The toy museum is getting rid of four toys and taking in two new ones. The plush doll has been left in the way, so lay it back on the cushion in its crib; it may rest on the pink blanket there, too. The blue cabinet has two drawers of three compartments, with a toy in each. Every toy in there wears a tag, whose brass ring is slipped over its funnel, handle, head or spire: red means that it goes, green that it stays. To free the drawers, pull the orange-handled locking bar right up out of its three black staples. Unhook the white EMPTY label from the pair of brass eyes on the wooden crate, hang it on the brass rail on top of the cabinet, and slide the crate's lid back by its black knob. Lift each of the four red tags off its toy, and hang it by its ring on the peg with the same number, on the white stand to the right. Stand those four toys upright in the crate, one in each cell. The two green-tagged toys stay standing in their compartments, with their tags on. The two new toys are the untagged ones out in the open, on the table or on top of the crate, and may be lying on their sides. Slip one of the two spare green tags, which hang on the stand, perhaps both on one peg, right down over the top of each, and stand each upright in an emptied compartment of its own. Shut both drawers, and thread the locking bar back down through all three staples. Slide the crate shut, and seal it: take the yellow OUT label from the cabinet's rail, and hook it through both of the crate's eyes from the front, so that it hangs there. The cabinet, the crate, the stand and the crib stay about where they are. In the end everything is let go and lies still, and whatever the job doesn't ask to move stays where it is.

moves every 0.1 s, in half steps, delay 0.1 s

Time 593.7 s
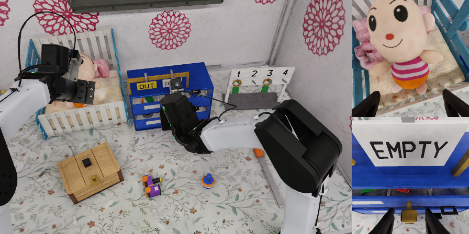C549 R496657400484542589598500517045 L420651409491573568599514498091

R500506502
R500506502
R500506502
R500504502
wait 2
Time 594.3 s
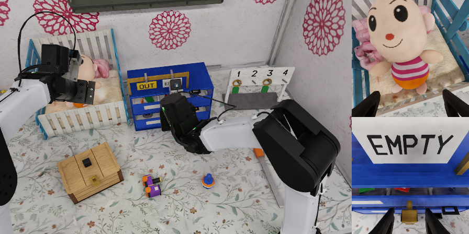C549 R496658400484542589598500517045 L420651409491573568599514498091

hold
hold
R500500500500500500466
R500500500500500500466
R500500500500500500482
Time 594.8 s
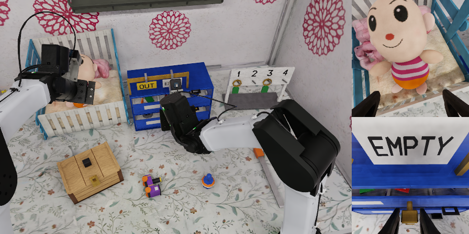C549 R496658400484542589598500517025 L420651409491573568599514498091

R500500500500500500492
R500500500500500500492
R500500500500500500492
R507498471502502500490
R514496442502504502490
R521496429502506502490
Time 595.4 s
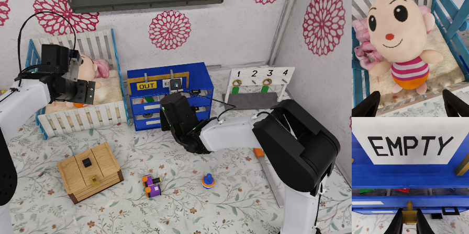C549 R496658399484542589598500517020 L420651409491573568599514498091

R530502412498506500490
R532506412496506497490
R529506426496506497490
R529506430496506497490
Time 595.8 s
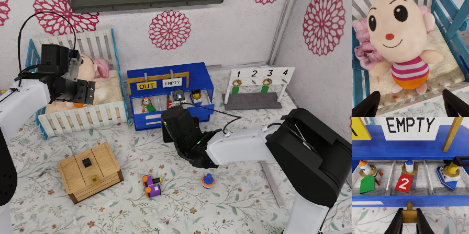C549 R498658387484541590598500517020 L420651409491573568599514498091

R528506436496506497490
R530508434496506497490
R528508444496506497490
R523506451498506498490
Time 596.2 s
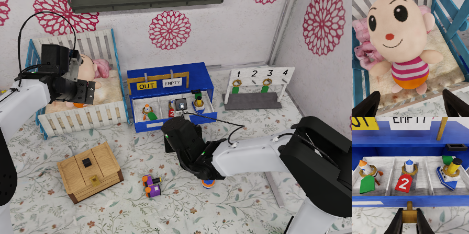C549 R500658381484541590598500517020 L420651409491573568599514498091

R520504457
R515504460498504500490
R513502462
R513502462
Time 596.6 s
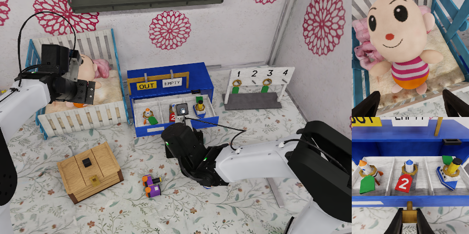C549 R500658376485541590599500517020 L420651409491573568599514498091

R511500461498502500490
R509500461
R508500467
R507500473
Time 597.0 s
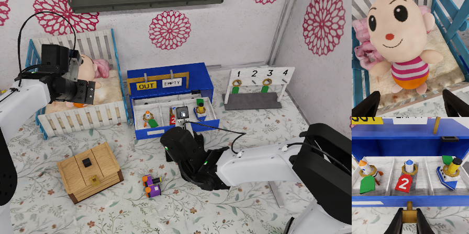C549 R500658374485542590599499517020 L420651409491573568599514498091

R508500477
R508498479
R507498483
R506498491
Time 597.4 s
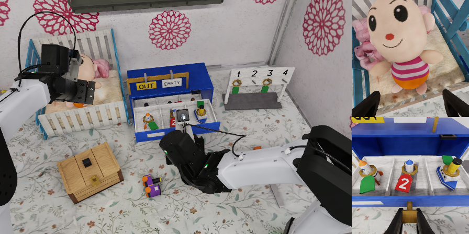C549 R501658372485542590599499517020 L420651409491573568599514498091

R505498497
R504498501
R504498501
R504498503
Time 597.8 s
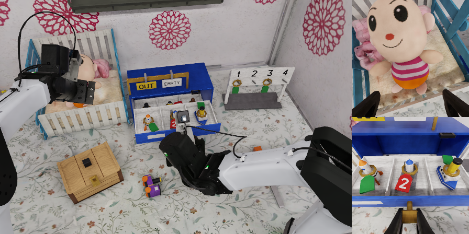C549 R501658370485542589599499517020 L420651409491573568599514498091

R504498503
R504498503
hold
R502498502502498500517
R500498502502498500517
R498500502502498500513
R495504503
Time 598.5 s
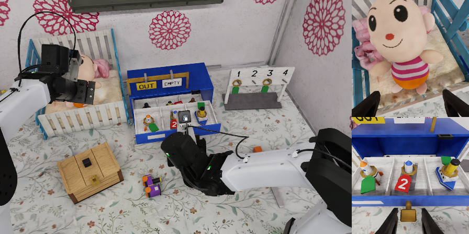C549 R501656370484542590599500517035 L420651409491573568599514498091

R496508501
R496510501
R491500505500500502500
R486492508501500504500
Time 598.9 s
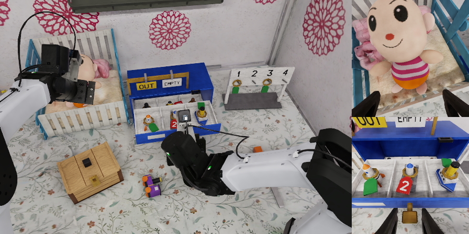C549 R501656370484541590598501517036 L420651409491573568599514498091

R495480485500502502500
R503468462498504502500
R503444492496514501500
R501418529495526503500
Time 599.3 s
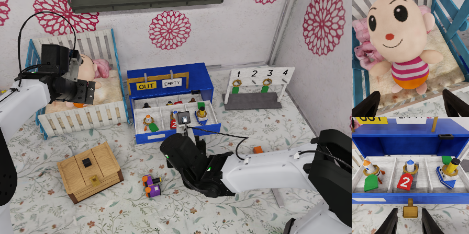C549 R501655368484542589598500518036 L420651409491573568599514498091

R496434558492532501500
R502474557487532492500
R511520541481526482500
R515530527481520480500
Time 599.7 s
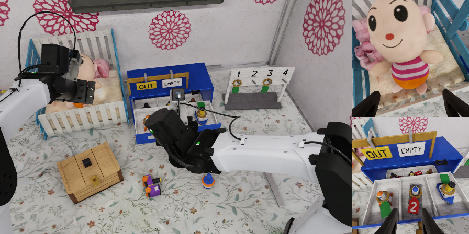C549 R496643376492543590600505507036 L420651409491573568599514498091

R514520523488514488500
R511510520495508493500
R507508519497504495500
R501508518
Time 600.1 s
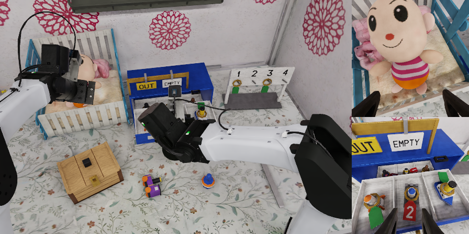C549 R498647379499548587600499501036 L420651409491573568599514498091

R500502520500502500500
R500496520
R499490518
R498492514
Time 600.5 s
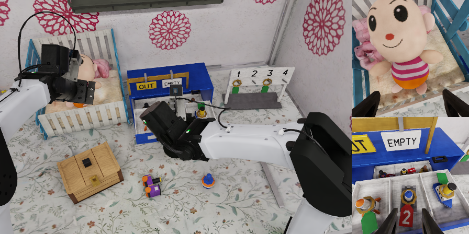C549 R499648381500549587600499500036 L420651409491573568599514498091

R496494509
R495494507
R497494506
R497494506
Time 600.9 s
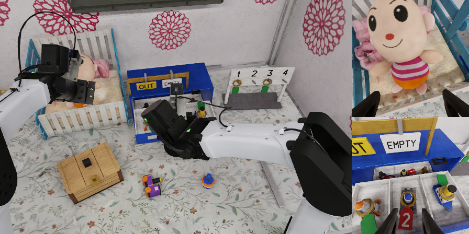C549 R499648382500548587600499501036 L420651409491573568599514498091

R497494506
R497496506
hold
R500504500
R502504498
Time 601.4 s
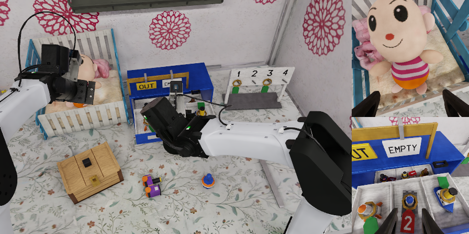C549 R498647383500548588600500500036 L420651409491573568599514498091

R502504498
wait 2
R500508510
R500514520500502500500
R497516526
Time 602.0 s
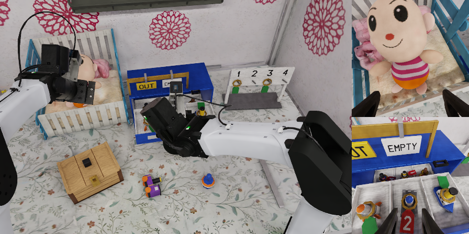C549 R498648383500549587600499500036 L420651409491573568599514498091

R495510526
R490500523505498507500
R490496523505498507500
R491494517505498507500
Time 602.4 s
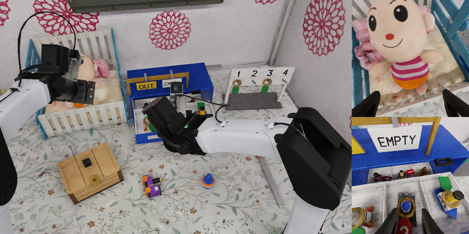C549 R499651387502550587600497499036 L420651409491573568599514498091

R491498515505500505500
R493500515503500505500
R493500517
R495498515
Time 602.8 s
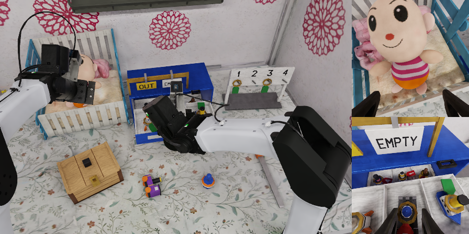C549 R499652388502550587600498499036 L420651409491573568599514498091

R492492511505500505500
R493492507505498505500
R493492505505498505500
R493494505
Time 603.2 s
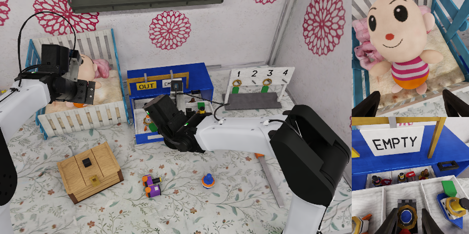C549 R499652389502549587600498499036 L420651409491573568599514498091

R495496503
hold
hold
hold
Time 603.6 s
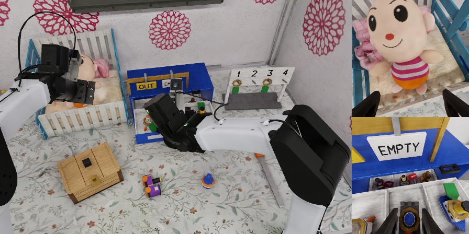C549 R498651390500548588600500500036 L420651409491573568599514498091

R502504498
R505506497
R505506497
R503504496
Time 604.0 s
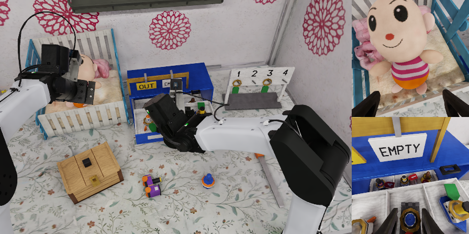C549 R498652390500548588600500500036 L420651409491573568599514498091

hold
hold
hold
R500498500500502500464
R500498500500502500464
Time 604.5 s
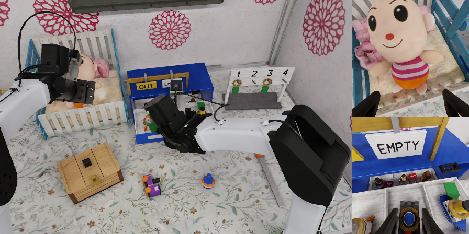C549 R498652390500548588600500500025 L420651409491573568599514498091

R500498500500502500485
R500498500498500498488
R500498500498500500488
R500498500500500500488
R505488497
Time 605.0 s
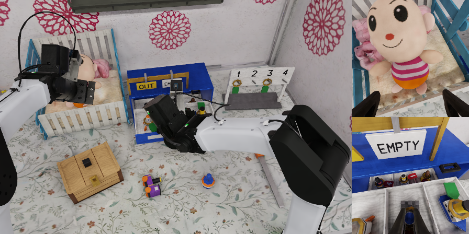C549 R498652390500548588600500500013 L420651409491573568599514498091

R509478495502502500490
R510458492500502498490
R512438490
R508416491
R505396493508500503490
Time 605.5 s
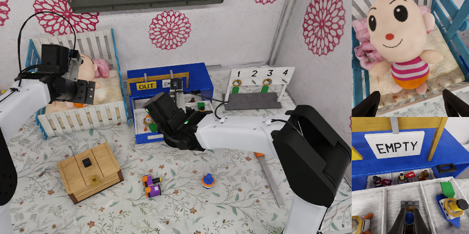C549 R499650389502550586600497500013 L420651409491573568599514498091

R490390474509488508490
R480394454507476507490
R470428428503462505490
R462458414502452502490
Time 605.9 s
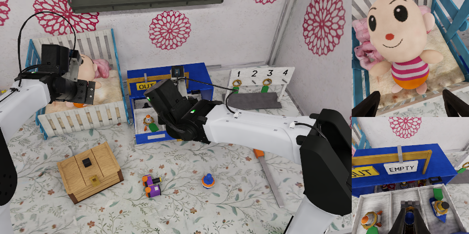C549 R499637386497549587600499504013 L420651409491573568599514498091

R473484434502462500490
R471498434502460500490
R463494433504456503490
R456494417505448507490
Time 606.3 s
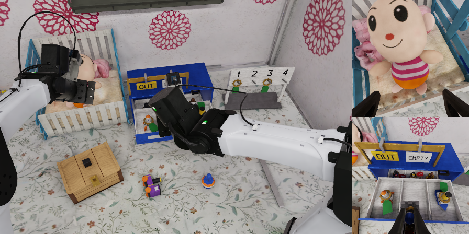C549 R495637373480552583597496525013 L420651409491573568599514498091

R451488410506444509490
R458482438508458512490
R456492437506458511490
R455500435506458511490
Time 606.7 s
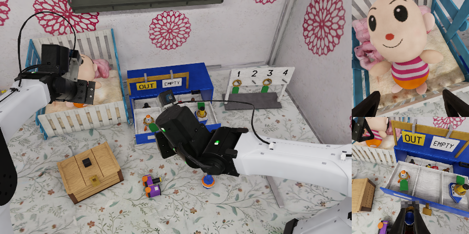C549 R491639362463552577589496546013 L420651409491573568599514498091

R462500438506462511490
R459500434506460511490
R457498431508458514490
R460498438508462514490
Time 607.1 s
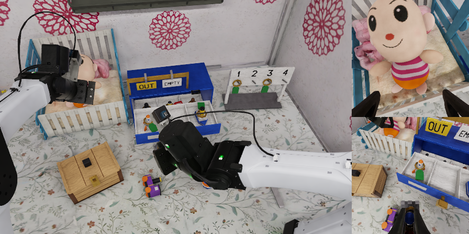C549 R488644354452554569581495559013 L420651409491573568599514498091

R459504434508460514490
R457504431507458516490
R459502434505460515490
R461508434505460515490
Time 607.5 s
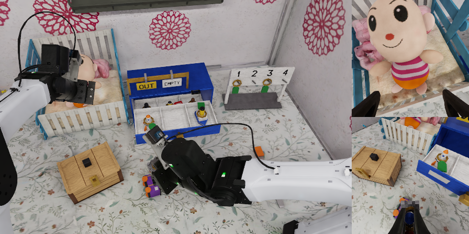C549 R484652342440555558567495574013 L420651409491573568599514498091

R459514434505462517490
R460526430503460515490
R458530426503458517490
R456532425503458517490
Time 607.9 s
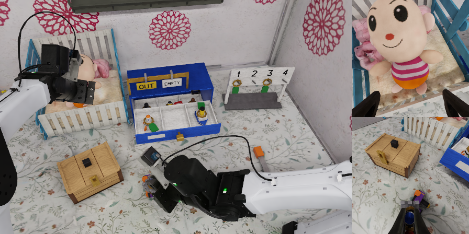C549 R481660333431555546554496584013 L420651409491573568599514498091

R460530428503458519490
R465508447505468519490
R467500460504474521490
R468496464504476521490
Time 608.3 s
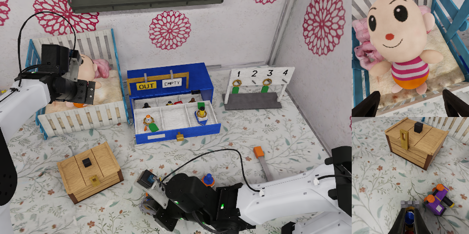C549 R479668325425556536542498591013 L420651409491573568599514498091

R472506465503478519490
R478508466503480515490
R479496472503482515490
R477492480505486517490
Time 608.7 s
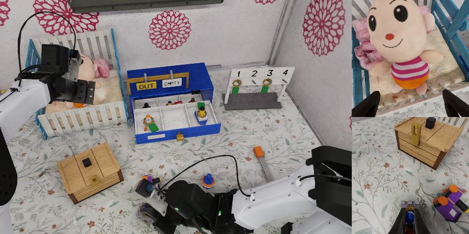C549 R477672321422555530535498594013 L420651409491573568599514498091

R478492486505490517490
R482498487503492515490
R484494487504492513490
R484490489503492515490
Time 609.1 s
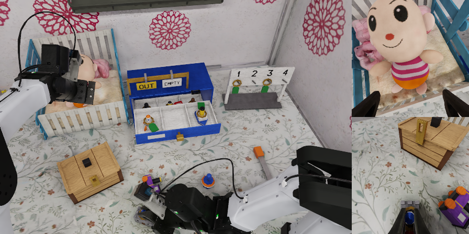C549 R476674321420553530534498594013 L420651409491573568599514498091

R484496489502492513490
R486498489502492511490
R490496488503492509490
R494496489501492506490
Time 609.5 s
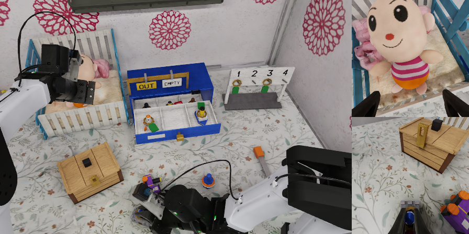C549 R474674321418550530534499594013 L420651409491573568599514498091

R496496487501492506490
R496496487501494506490
R496496487501494506490
R498496489501494504490
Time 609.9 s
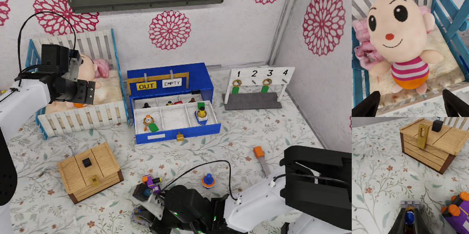C549 R474674321418549529533499594013 L420651409491573568599514498091

R497496491501494504490
R497496493
R496496497
R498496500
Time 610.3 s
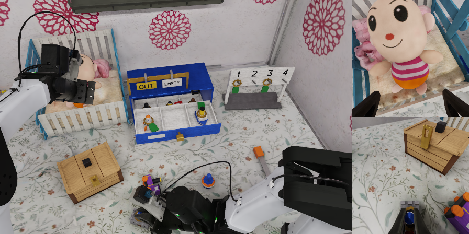C549 R473674320416548527531499595013 L420651409491573568599514498091

hold
hold
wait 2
R500500502500502500515
R500500502500502500515
